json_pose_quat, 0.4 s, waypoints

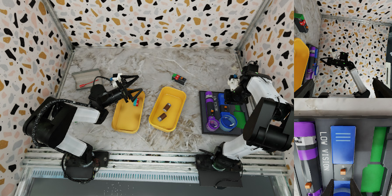R 282 -386 85, 15 0 -99, -7 -100 -2, 25. L 303 69 208, 51 -86 6, 9 13 99, 89. Camera -136 0 842, 50 3 -87, 3 -100 -2
{"right": {"position": [0.282, -0.386, 0.085], "rotation": [0.005, -0.996, 0.034, -0.077], "gripper": 0.025}, "left": {"position": [0.303, 0.069, 0.208], "rotation": [0.716, 0.645, 0.227, 0.140], "gripper": 0.089}}

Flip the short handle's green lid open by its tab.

{"right": {"position": [0.283, -0.386, 0.096], "rotation": [-0.008, -0.996, 0.029, -0.089], "gripper": 0.026}, "left": {"position": [0.303, 0.068, 0.208], "rotation": [0.714, 0.647, 0.228, 0.140], "gripper": 0.090}}
